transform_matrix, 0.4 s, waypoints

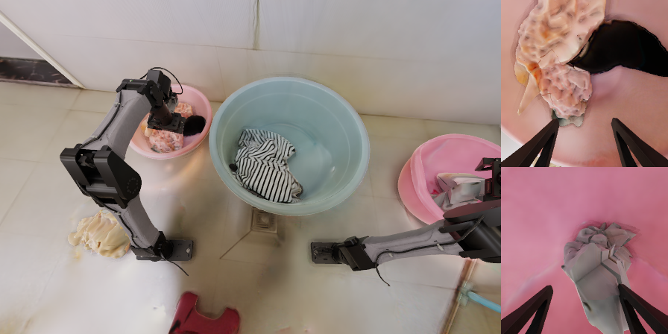R 222 -744 177, 15 -31 -94, -96 19 -21, 91. L 449 329 136, 17 17 -97, -9 -98 -19, 76. Camera 56 -3 728, 37 2 -93, 2 -100 -1
right matrix: -0.241 -0.959 0.147 0.222 -0.932 0.187 -0.310 -0.744 0.270 -0.211 -0.939 0.177; gripper: 0.091
left matrix: 0.982 -0.092 0.166 0.449 -0.121 -0.977 0.173 0.329 0.147 -0.190 -0.971 0.136; gripper: 0.076

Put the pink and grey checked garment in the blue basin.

right matrix: -0.247 -0.956 0.157 0.224 -0.934 0.192 -0.302 -0.743 0.259 -0.221 -0.940 0.174; gripper: 0.092
left matrix: 0.981 -0.091 0.169 0.461 -0.120 -0.977 0.173 0.343 0.149 -0.191 -0.970 0.077
